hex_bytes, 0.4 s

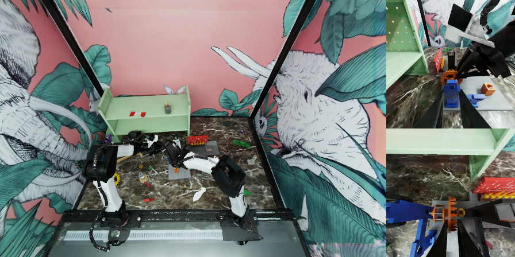R -82 795 468, -9 68 73, 99 0 12, 14. L -164 778 482, 98 16 12, 12 0 -99, 26. Camera 891, 2 77 63, 100 -2 0

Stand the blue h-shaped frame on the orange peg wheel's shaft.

800800800800800800FFF81380E83C80A7607F2FFF
